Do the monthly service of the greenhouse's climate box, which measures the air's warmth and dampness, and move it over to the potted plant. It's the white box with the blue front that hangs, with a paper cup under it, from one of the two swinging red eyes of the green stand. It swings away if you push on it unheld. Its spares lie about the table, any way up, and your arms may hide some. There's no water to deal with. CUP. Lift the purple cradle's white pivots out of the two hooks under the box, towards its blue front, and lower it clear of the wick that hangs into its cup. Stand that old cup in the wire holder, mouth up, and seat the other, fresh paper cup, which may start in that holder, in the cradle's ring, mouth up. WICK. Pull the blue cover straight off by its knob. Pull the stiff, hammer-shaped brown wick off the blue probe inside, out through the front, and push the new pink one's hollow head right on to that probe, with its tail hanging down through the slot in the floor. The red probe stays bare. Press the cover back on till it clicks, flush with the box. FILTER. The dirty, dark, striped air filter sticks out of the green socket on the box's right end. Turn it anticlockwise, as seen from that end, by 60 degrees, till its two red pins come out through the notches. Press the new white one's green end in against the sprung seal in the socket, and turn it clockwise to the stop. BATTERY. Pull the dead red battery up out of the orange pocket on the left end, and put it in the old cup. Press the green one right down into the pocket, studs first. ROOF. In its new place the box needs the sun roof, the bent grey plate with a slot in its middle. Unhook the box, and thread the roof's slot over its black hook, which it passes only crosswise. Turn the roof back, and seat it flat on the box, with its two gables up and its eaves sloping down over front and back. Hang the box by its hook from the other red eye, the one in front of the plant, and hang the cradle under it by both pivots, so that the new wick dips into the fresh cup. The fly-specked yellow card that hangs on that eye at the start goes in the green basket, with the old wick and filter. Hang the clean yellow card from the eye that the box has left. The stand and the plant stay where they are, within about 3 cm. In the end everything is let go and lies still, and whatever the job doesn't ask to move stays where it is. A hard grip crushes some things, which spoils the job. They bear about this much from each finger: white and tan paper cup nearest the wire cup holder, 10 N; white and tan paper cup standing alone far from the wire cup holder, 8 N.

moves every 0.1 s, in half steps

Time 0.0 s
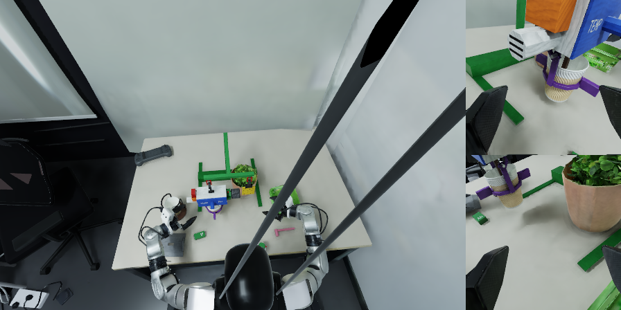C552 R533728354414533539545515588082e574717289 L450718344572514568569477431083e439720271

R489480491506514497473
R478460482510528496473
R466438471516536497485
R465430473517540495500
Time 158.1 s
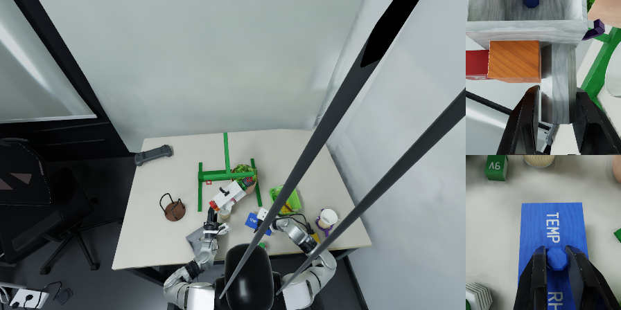C552 R525746340439571534539489591016e579711288 L479724349503481598537591516024e445726272

R524446479531490499490
R526438472540488499490
R524446479534492499490
R507434496540490502490 L515478516493514504490
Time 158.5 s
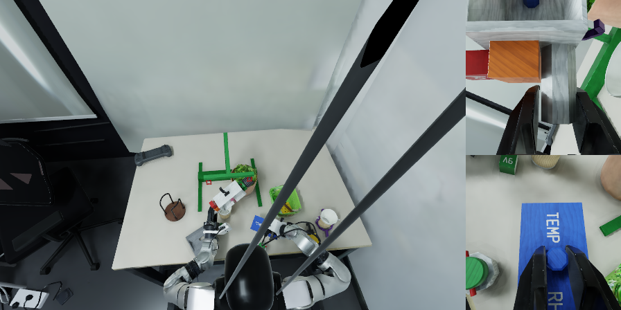C552 R529739334438566542534475591016e585707279 L479724349504482598536592516024e445725273

R507428507545492502490 L528456534484526509490
R515424511551494497490 L539456543480534510490
R509416519555492496490 L542472540478534509490
R498416518557490494490 L539496537477534510490
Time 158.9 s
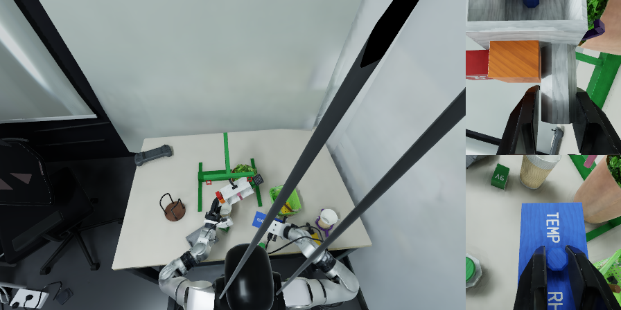C552 R531729335437555554530453583016e588703273 L486717355525492596531595500024e441719279

R492422512553488493490 L534506537475534511490
R483428505551484491490 L527514533474532513490
R476436500550482490490 L525518528474532513490
R473452503550484487490 L519518524474530513490
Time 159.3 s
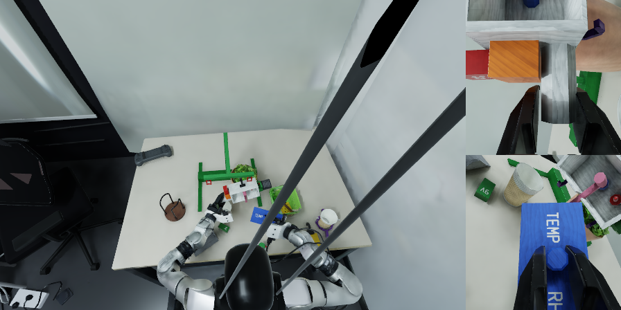C552 R528718335433541562520430568016e588702271 L492719359545508589520596481024e440713285

R473464509549488483490 L514518522472530514490
R458482525542490481490 L506516519474526513490
R446490535536492481490 L503514516478524512490
R450504537526494484490 L498512513483518508490
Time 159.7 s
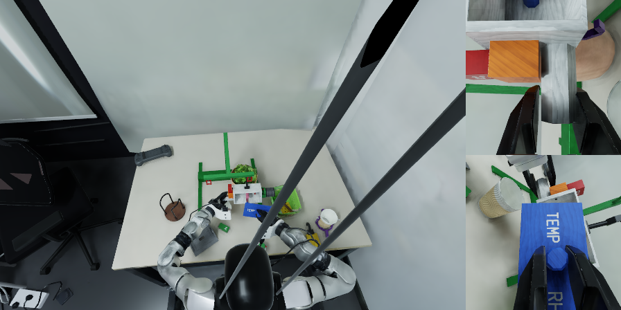C552 R518712339431530566509413549016e586703279 L494723361558525578506594466024e441709289

R463518531516498485490 L498506513488514505490
R473514530515500487490 L501502510492512500490
R477508526513502488490 L504498510494510500490
R483506523510502491490 L501496510496508498490
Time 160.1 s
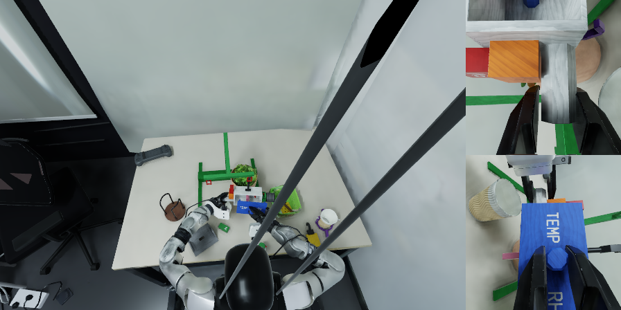C552 R512714342432529567502409542016e582706287 L495726361563531571499592461024e442707292

R488502519510502493490 L499492511497506497490
R489498518510500493490 L499490511
R491496517509500495490 L499488511497502497490
R491494517509500495490 L499488511497502497490
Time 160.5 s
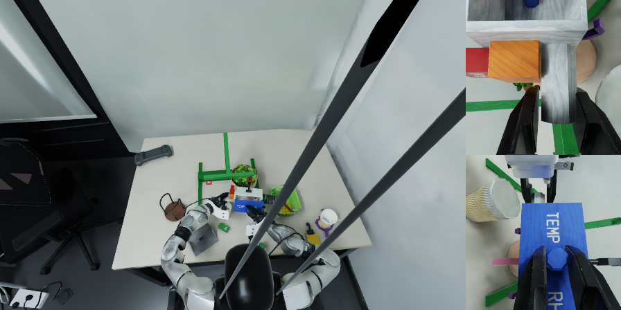C552 R509714344432529567499408539016e580707290 L495727361566534568496591459024e443707293

R491494517510500496490 L499488511499502496490
R492494515510500496490 L499488511499502496490
R497494511507502499490 L497484511
R500490508506502500490 L497482511
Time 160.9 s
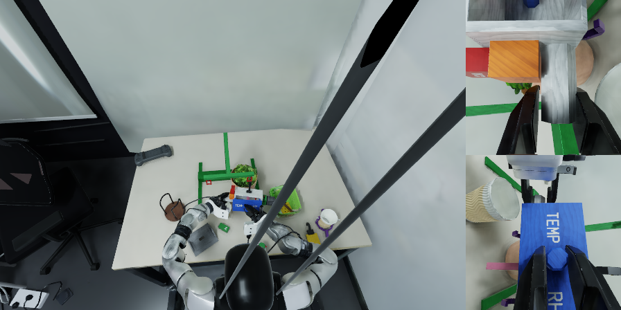C552 R508715345432529568497407537016e578708291 L495727361567535565494591458024e444707294

R501490507 L497482511500496494490
R503488506 L497482511502496493490
R503488506 L497484508500496494490
R503486506506500500490 L498488507
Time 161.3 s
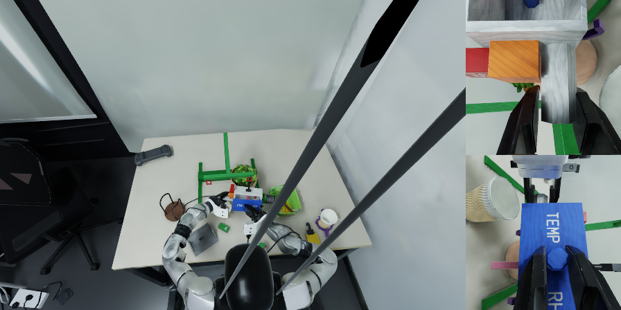C552 R508715346432529568498407537016e578708292 L495726362567534566496591458024e444706294

R501488504 L500492503
R503492506 L499496501
R503496506
R503498503
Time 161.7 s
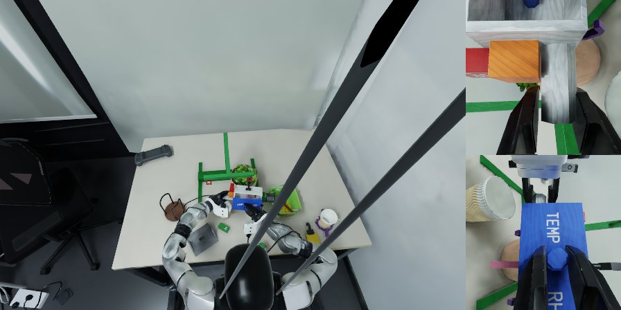C552 R508714346432527568498406535016e578708292 L495725363567533567497591458024e444706295

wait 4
R500504506500502500490
R501506510499506501490
R501510516497508500490
R499512514496508501490
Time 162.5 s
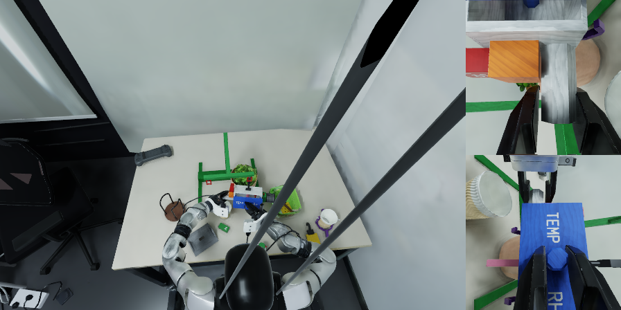C552 R508714348434527571499406535016e577708292 L495725363567533567497591458024e444706295

R498510510497504500490
R498508504
R499504501
R497504500
